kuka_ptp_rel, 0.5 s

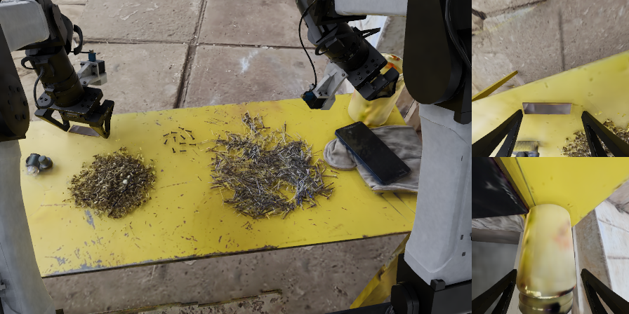R joints 3 118 90 -54 45 -101, 421 -327 104, 13 -71 -70, 98 19 -1, 95. L joints 2 135 109 -63 1 24, 459 241 16, 2 -1 -100, -39 -92 0, 86. Camera -80 24 556, 61 -10 -79, -16 -99 0

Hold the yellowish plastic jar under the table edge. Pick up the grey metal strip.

R: PTP_REL {A1 -0.88, A2 0.33, A3 -1.14, A4 2.30, A5 -0.13, A6 -1.22}
L: PTP_REL {A1 0.04, A2 -0.06, A3 -0.17, A4 0.11, A5 0.00, A6 0.03}
L: GRIP(85.6)
